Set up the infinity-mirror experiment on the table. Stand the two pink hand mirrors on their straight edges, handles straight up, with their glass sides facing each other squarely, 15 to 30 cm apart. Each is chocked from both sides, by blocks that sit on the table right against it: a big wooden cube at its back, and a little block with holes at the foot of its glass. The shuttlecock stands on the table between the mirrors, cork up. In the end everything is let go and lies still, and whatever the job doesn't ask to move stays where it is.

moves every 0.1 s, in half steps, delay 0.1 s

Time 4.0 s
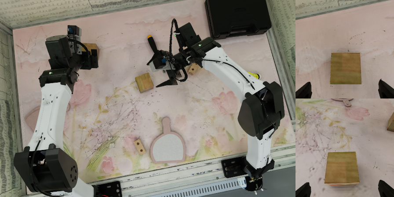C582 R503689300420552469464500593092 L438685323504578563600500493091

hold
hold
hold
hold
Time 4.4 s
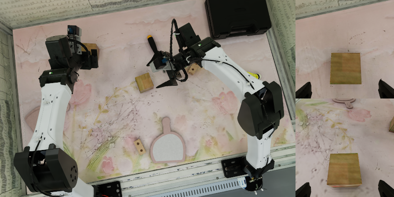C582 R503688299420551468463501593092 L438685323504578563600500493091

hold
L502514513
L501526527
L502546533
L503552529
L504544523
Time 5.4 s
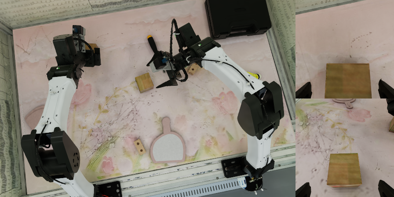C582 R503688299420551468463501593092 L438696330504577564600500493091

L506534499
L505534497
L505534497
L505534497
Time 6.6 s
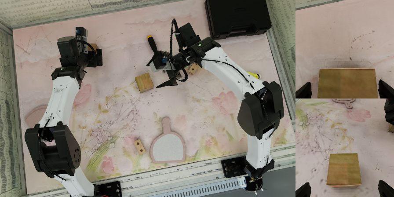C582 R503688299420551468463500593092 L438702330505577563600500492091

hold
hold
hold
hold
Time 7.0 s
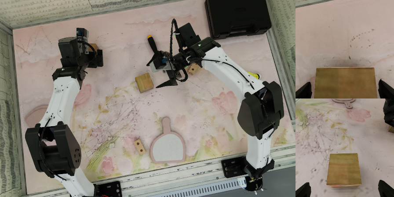C582 R503688299420551468463500593092 L439702330505577564600500492091

hold
L498500500500500500460
L498500500500500500460
L500500500500500500460
L500500500500500500460
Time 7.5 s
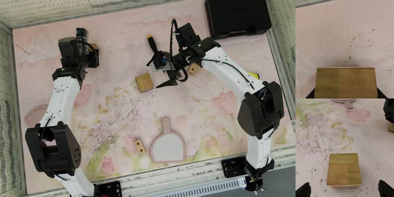C582 R503688299420551468463500593092 L439702330505577564600500493059

L500500500500500500460
L500500500500500500460
L500486500
L500472500
L508458489
L515442476
L531434457
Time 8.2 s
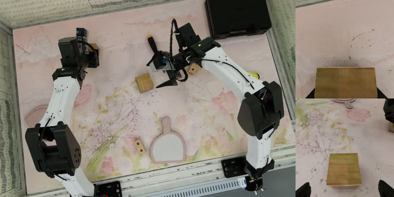C582 R503688299420551468463500593092 L439702330504578563600500493059

L542424441
L549420438506502501490
L550418442510500500490
L545424446512498500490
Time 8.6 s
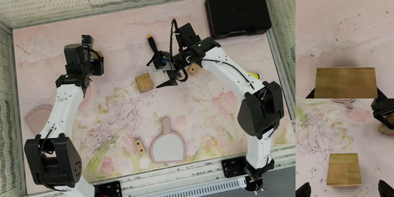C582 R503688299420551468463500593092 L448698316506581558600499491059

L545428448514498501490
L544432451516498501490
L544434453518496501490
L543434455518496499490
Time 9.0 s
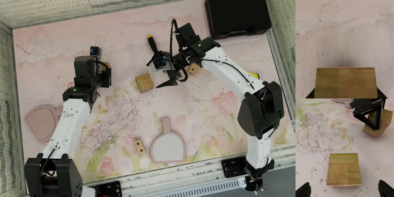C582 R503688299420551468463500593092 L455697306506582557600500490059

L543436457520496500490
L543440457520496500490
L543444457518494499490
L543450457519494498490
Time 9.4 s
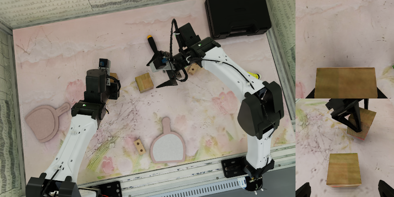C582 R503688299420551468463500593092 L463696294506582557599500489059

L541452457519494498490
L541458455519494498490
L541460457517494497490
L526458481517494497490
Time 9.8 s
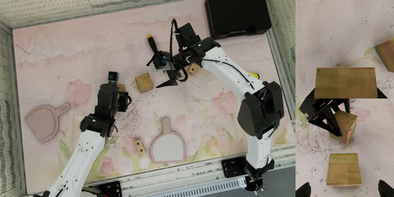C582 R503688299420551468463500593092 L472696282506581558599501488059

L521462486517492497490
L519466485517492497490
L520470479516492499490
L518466489515494497490
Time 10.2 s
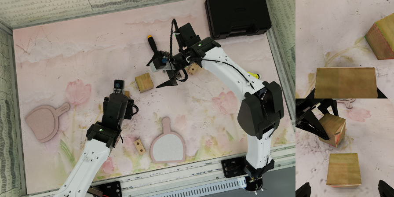C582 R503688299420551468463500593092 L475698277505581558599501489059

L512466500517494497490
L507468505517494497490
L507472503517496497490
L509472504515496497490
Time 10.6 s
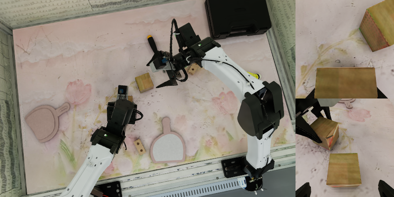C582 R503688299420551468463500593092 L477700274505581558599502490059

L509470508515496497490
L511468508517496495490
L511470508515496495490
L509470508515496497490
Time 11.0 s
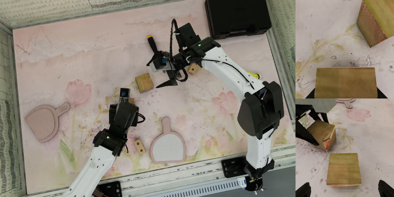C582 R503688299420551468463500593092 L479701272505581558599501490059

L506464513515496497490
L503462517515496497490
L499462516515496497490
L499462516515496497490
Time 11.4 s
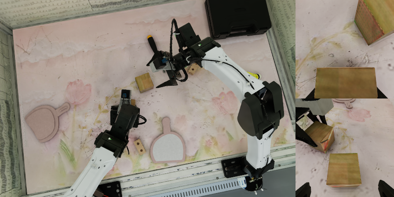C582 R503688299420551468463500593092 L479701272505581558600501490059

L499462516515496497490
L501466515513498498490
L502478511508498500490
L501490506
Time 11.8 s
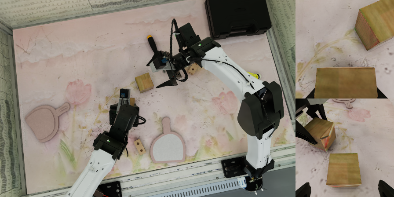C582 R503688299420551468463500593092 L479697274505578563600501492059

L503494505
L503496505
L503496505
L503496505
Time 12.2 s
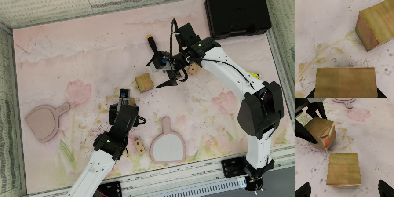C582 R503688299420551468463500593092 L479697274504577563600501492059

L503496505
L503496505
L502496502
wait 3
R488510500 L498514498
R474518497 L498528498
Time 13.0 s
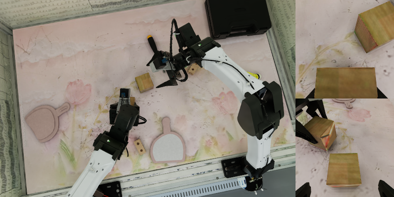C582 R503688299420551468463500593092 L479697274504577564600501492059

R467536494 L496534497
R463548491 L495542493
R469550490 L492544486494502501490
R483540495 L492536488494502501490
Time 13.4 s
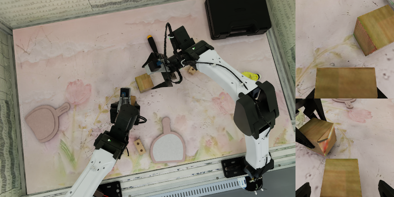C582 R497693298420550468462498592092 L480698276505575566600500492059

R489536494 L494532487494502501490
R491530494 L496530487494502501490
R492532488 L497532485491502502490
R490532488 L493534484491502502490
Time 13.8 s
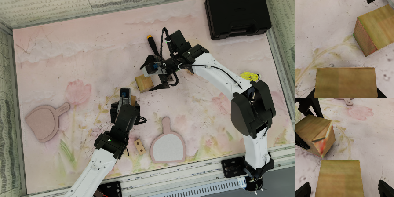C582 R496696298420550468462498593092 L480698276506575566600499492059

R492530488 L493536484491502502490
R492530488 L493534484491502502490
R494530489 L493534484491502502490
R494528489 L493534482491502502490
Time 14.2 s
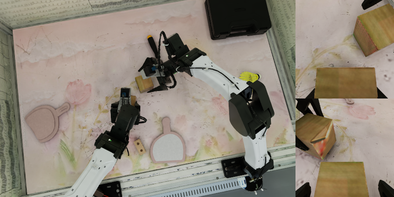C582 R494699296420550468462498593092 L480699276506575566600499492059

R498524491 L493534482491502502490
R499520494 L493532482491502502490
R501518494 L493532482491502502490
R503516494 L495526485491502502490
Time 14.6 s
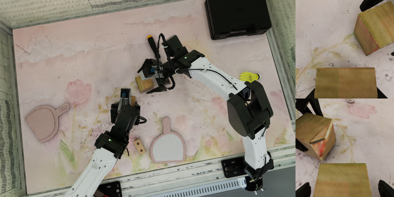C582 R494699296419550469463498593092 L480701275505576565600500492059

R503516494 L498516491
R503516493 L501506496
R503514494 L500506498
R501510496 L498504498
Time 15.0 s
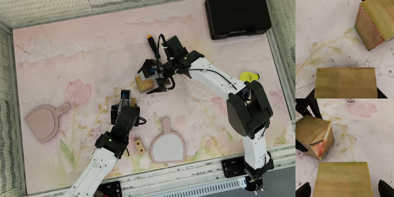C582 R494701295420551468463500593092 L480702274505577564600500492059

L498504498
L498504498
L498504498
L498504498
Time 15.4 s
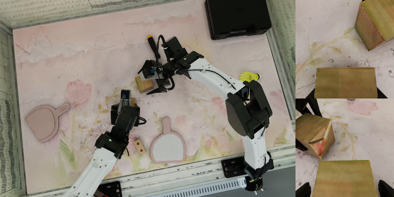C582 R494702295420551468463500593092 L480702274506577564600500491059

L498504498
L498504498
L498504498
L498504498
L498504498
L498504498
L498504498
L498504498
L498504498
L498502498
L498498498
R500500500500500500460 L498498498500500500532
R500500500500500500460 L498498498500500500532
R500500500500500500460 L498498498500500500527
R500500500500500500460 L498496498
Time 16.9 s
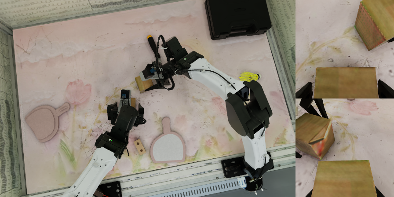C582 R494702295420551468463500593059 L480703274506577564600500491089

R500498500500500500460 L500494498
R500500500500500500460 L500494498
R500484500 L500482492
R500472498 L498468487
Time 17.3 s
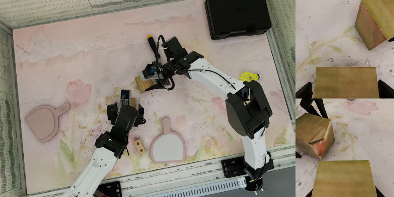C582 R494702295420551468463500593059 L479703274506577563600500491089

R511458494500506500490 L498450487500502500500
R525444488500512500490 L498438489498504500500
R545436478500518500490 L502428492494504501500
R557428480504522503490 L506418491492506500500
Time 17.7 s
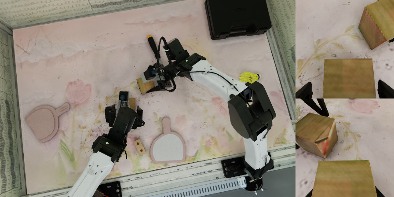C582 R498701291421553469466505594059 L479696272506579562600500490089

R558426485509520508490 L511418484485506501500
R560424497512520511490 L513424474479506502500
R559428499514518513490 L526440462469504504500
R560432495514516513490 L534452452460500505500
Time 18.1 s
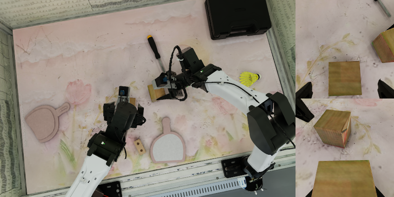C582 R511697284419554477477507597059 L482682271507583555599500487089

R561438491514514513490 L547476446452496505500
R561442489516512513490 L546500442448492506500
R561446487516512511490 L544520439446488506500
R562450485516510511490 L544524439446486506500
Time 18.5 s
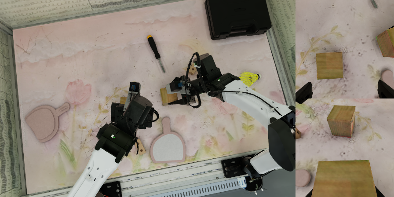C582 R521695280418554482483507598059 L490680267505592538599500487089

R562454485516510511490 L549524444448484504470
R564458486516510511490 L553524447449482502470
R565464482516508511490 L553528447451482503485
R563464480516508511490 L553530449451482503500
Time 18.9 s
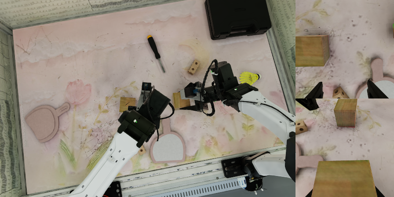C582 R533694275417555489491506599059 L499684261502599515600499492060

R563468478514506511490 L552532451451484503500
R562472473512506511490 L554530451451486503500
R540472481510502512490 L534518460463488503500
R535476478508500512490 L530514461465490503500
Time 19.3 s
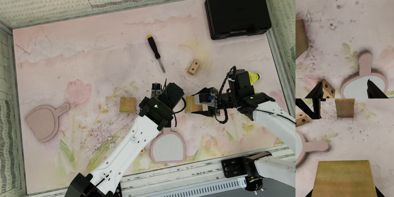C582 R544695272417556497499504600059 L508690258502600495600498498060

R530476479510500512490 L526510462467490502500
R535478478508502512490 L531512467467492502500
R521474484510500512490 L521510467473494503500
R512478488510500512490 L518508469475494503500
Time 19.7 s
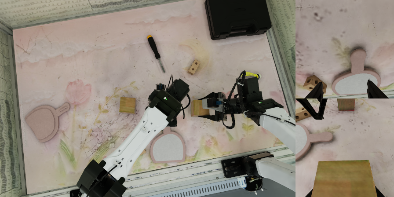C582 R550696268417556500502503600059 L512693256503598482600497501060

R510482492508502514490 L514502472477494504500
R509484494508504512490 L515502476479496504500
R508480502512504512490 L513504476478496506500
R506476503514502513490 L511504474478496506500
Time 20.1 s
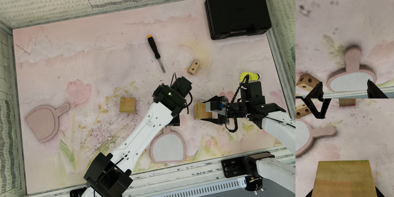C582 R552699266417556501505505600059 L515694255504597476600496502060

R505476505514502513490 L511502474478496506500
R505478505512502512490 L509502473481496504500
R503476505512502512490 L507500475483498505500
R499472506512500512490 L503498476485498505500
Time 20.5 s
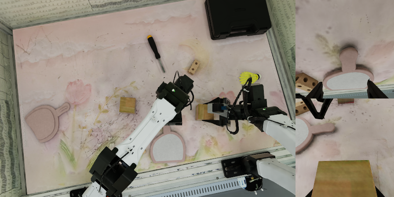C582 R554700265417556504508505600059 L517695254504596471600496503060

R495470507514498513490 L500498478489498506500
R492468509512496512490 L498496477489498506500
R492468509512496512490 L498498479491498506500
R492468509512498512490 L498498479491498506500
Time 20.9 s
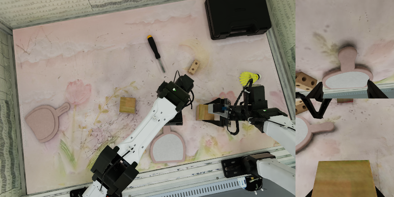C582 R554700265417556505508504600059 L517695254504595469600496503060

R492468509512498512490 L499498484493498507500
R495472507510498510490 L498498489495498505500
R497482506505498507490 L499498496
R498492502
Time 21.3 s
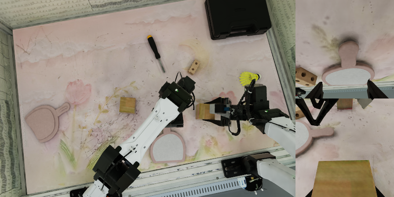C582 R554697266415552506507500600059 L517695252502594466600499504060

R500496502
hold
hold
hold
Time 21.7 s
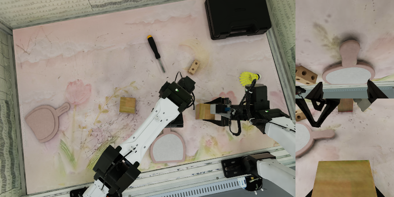C582 R553696266414551506507500600059 L517695252502594466600500504060

R501510504 L507516505
R503522507 L516530511
R503528505 L518542512
R501526504 L519544510
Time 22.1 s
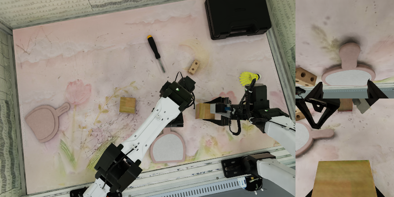C582 R554698267414551506507501600059 L518698252501593464600501504060

R500522502 L517538507503500494500
R500518498 L511526506
R501518494 L506526501
R502518492 L503526496
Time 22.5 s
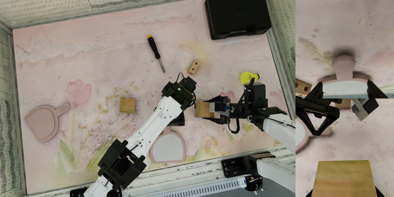C582 R554699268414551507507498600059 L519702253502594465600499504060

R502518490 L499528494
R502520490 L499526494
R502520490 L501524496
R502520490 L501520496
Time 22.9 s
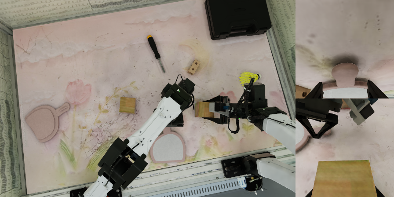C582 R554700268414551507507498600059 L519706252502593464600500504060

R502518490 L503514496
R502516490 L504508499
R502514490 L504502501
R502514488
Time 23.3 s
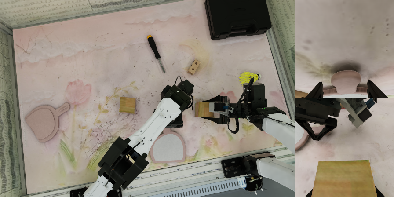C582 R554700268414551507507498600059 L519707252502594465600500504060

R502512490
R501508494
hold
L502494500
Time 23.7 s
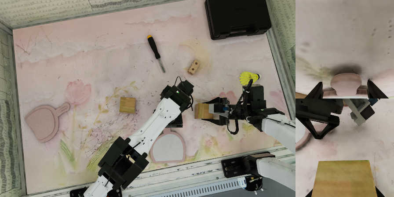C582 R554702267414551506507500600059 L518708251502593465600500504060

L502494500
L502494500
L502494500
L502494500
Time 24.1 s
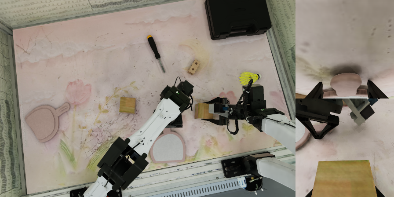C582 R554702267414551506507500600059 L519708251502594465600499504060

L502494502
L502494502
L500494502
L500494502
L500496502
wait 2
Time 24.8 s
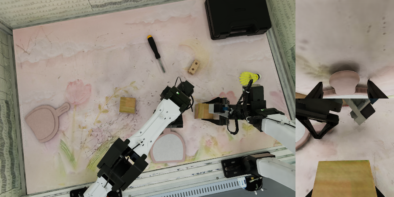C582 R554702267414551506507500600059 L519707251503594466600499504060

hold
R500500500500502500531 L500500500500500502460
R500500500500502500531 L500500502500500502460
R500500502500500500527 L500500502500500502460
